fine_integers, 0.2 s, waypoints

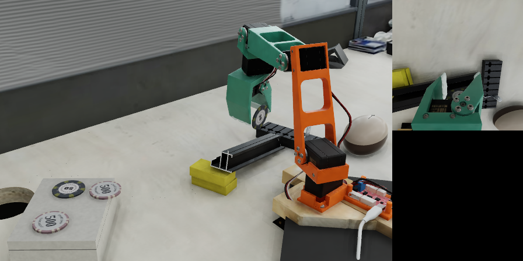R 109 -175 73, 7 -14 -99, -44 -89 10, 37. Camera 20 499 352, 22 -88 -42, -97 -24 -1
10854,-17461,7333,29357,-6788,1465,3746

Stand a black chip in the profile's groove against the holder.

10471,-17995,6727,29643,-6788,1047,0
